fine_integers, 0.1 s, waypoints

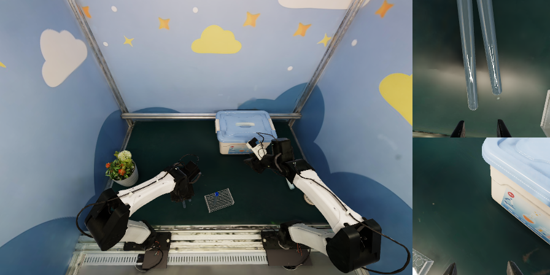R 309 -162 203, 55 54 -64, 71 -71 1, 43. L 173 151 70, 3 -3 -100, 24 -97 3, 29. Camera -119 50 884, 64 -1 -77, -1 -100 0
30942,-16183,20295,-23885,-9946,-11247,4314,17274,15104,7049,30868,3836,424,2950

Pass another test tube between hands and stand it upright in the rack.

30863,-16208,20322,-23829,-10057,-11203,4356,16503,15831,7036,31145,4116,-173,3044
